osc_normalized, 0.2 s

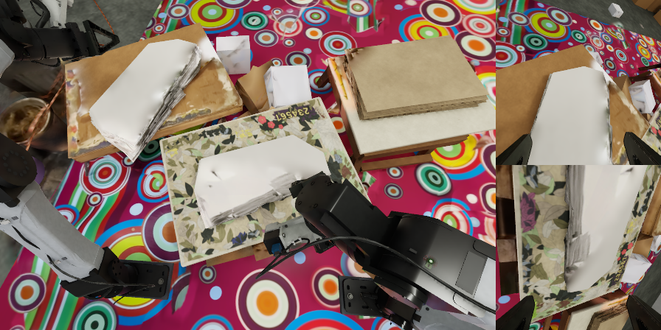R 183 -93 147, 43 25 -87, 74 45 49, 89. L 553 412 187, 69 -44 -57, -22 -88 42, 88. Camera 91 11 614, 34 4 -94, 7 -100 -2

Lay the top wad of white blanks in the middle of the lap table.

done
